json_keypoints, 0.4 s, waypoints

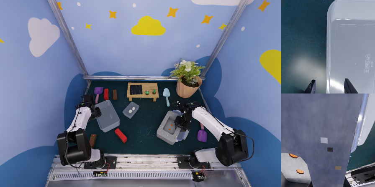R 190 -221 103, -13 11 -99, -55 -83 -2, 28. L 291 381 96, 29 12 -95, 51 -86 4, 36. Camera -121 65 880, 63 -2 -78, -1 -100 2
{"right": {"points": [205.0, -233.4, 221.6, 203.1, -200.6, 103.7, 176.5, -240.7, 102.8]}, "left": {"points": [256.4, 366.2, 209.9, 305.0, 357.0, 97.1, 276.5, 405.0, 94.7]}}

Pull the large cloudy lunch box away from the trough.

{"right": {"points": [248.0, -149.6, 207.6, 243.5, -123.6, 90.1, 231.9, -139.8, 88.6]}, "left": {"points": [269.2, 342.7, 294.8, 315.0, 323.6, 182.1, 299.2, 376.8, 180.3]}}
